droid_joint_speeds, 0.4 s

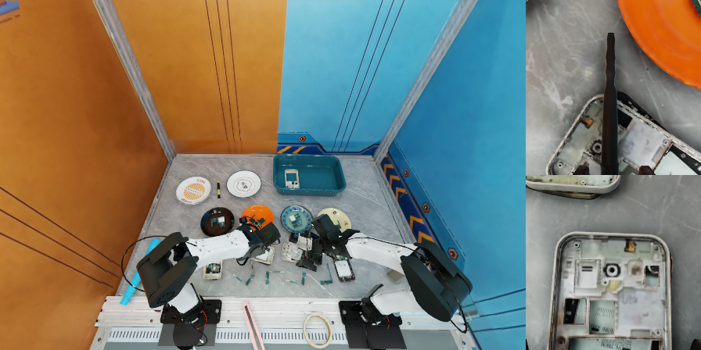R joints 35 82 33 -16 -23 -37, 197 -86 24, 10 55 -83, 98 -22 -2, 91. L joints -54 90 50 -43 -21 -70, 210 119 36, 37 12 -92, 30 -95 -1, 30. Camera -125 64 874, 65 0 -76, 1 -100 0

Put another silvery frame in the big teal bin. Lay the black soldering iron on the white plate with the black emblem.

[0.00, -0.01, 0.00, 0.00, -0.01, 0.00, 0.00, 0.01, -0.02, -0.01, 0.01, 0.00, 0.01, 0.67]
